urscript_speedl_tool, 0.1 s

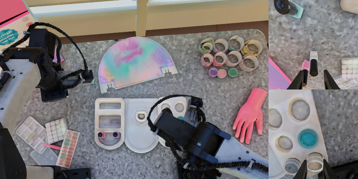R 140 755 57, 4 98 18, 96 1 -26, 27. L -228 752 196, 0 100 -1, 23 -1 -97, 35. Camera 815, 0 97 25, 100 0 0

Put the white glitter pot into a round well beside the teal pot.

speedl(in_tool([0.008, -0.009, -0.007, 0.11, 0.08, 0.02]), a=5) # right
rq_move(197) # right
speedl(in_tool([-0.005, -0.002, 0.004, 0.00, 0.00, 0.00]), a=5) # left
rq_move(157) # left
